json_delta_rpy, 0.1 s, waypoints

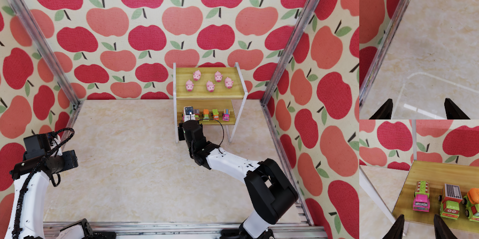R 433 -81 200, 93 14 -34, 15 -99 1, 41. L 260 406 177, 53 17 -83, 33 -95 1, 69. Camera -110 -40 890, 63 -1 -78, -2 -100 0

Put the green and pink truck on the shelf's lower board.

{"right": {"position": {"x": -40.3, "y": -10.7, "z": 1.4}, "rotation": {"roll": -0.3, "pitch": 1.1, "yaw": -0.9}}, "left": {"position": {"x": -0.5, "y": -0.7, "z": -0.3}, "rotation": {"roll": 0.4, "pitch": -0.2, "yaw": 0.2}}}
